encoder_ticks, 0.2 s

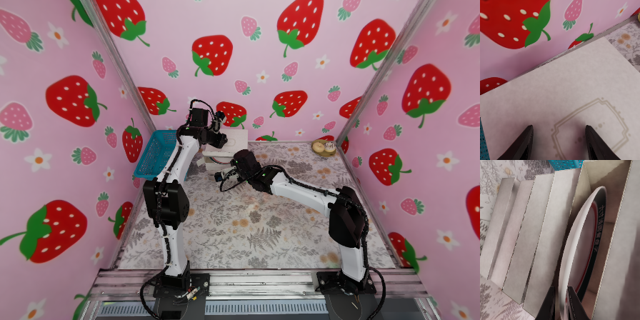R joints 50 119 99 -11 19 -79, 432 111 194, 77 39 -50, 45 23 87, 14. L joints -9 120 119 -44 18 18, 550 175 234, 62 -40 -67, -55 -84 -1, 54. Camera -51 89 798, 64 -1 -77, -1 -100 0
2614,3407,3176,1918,2268,1150,14,1949,3416,3407,1547,2250,2252,54

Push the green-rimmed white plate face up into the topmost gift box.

2621,3380,3150,1914,2279,1159,15,1948,3419,3402,1539,2243,2249,55
